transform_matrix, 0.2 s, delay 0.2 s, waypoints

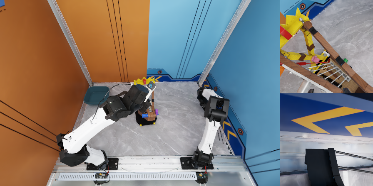R 358 -528 30, -31 -60 -74, -93 5 35, 48. L 253 25 375, 69 -41 -59, -64 -73 -25, 32. Camera -129 51 876, 64 1 -76, 0 -100 -1
right matrix: 0.174 -0.935 -0.310 0.358 -0.798 0.051 -0.601 -0.528 0.577 0.352 -0.737 0.030; gripper: 0.048
left matrix: 0.329 -0.643 0.692 0.253 -0.550 -0.726 -0.412 0.025 0.767 -0.245 -0.593 0.375; gripper: 0.032

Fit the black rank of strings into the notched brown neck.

right matrix: 0.170 -0.937 -0.305 0.355 -0.789 0.056 -0.611 -0.529 0.590 0.345 -0.730 0.037
left matrix: 0.333 -0.643 0.690 0.253 -0.548 -0.727 -0.413 0.025 0.768 -0.241 -0.594 0.375
